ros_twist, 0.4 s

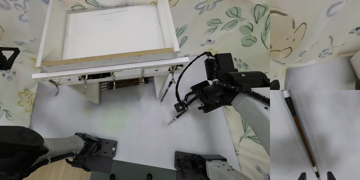R 249 -182 97, 10 4 -99, 85 51 11, 26. L 276 504 307, 83 1 -55, 1 -100 0, 94. Camera 89 12 614, 31 12 -94, 15 -99 -7

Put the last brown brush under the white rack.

right_twist: {linear: {x: 0.024, y: -0.015, z: -0.060}, angular: {x: -0.03, y: 0.08, z: -0.05}}
right_gripper: {position: 0.026}
left_twist: {linear: {x: 0.000, y: 0.000, z: 0.000}, angular: {x: 0.00, y: 0.00, z: 0.00}}
left_gripper: {position: 0.094}
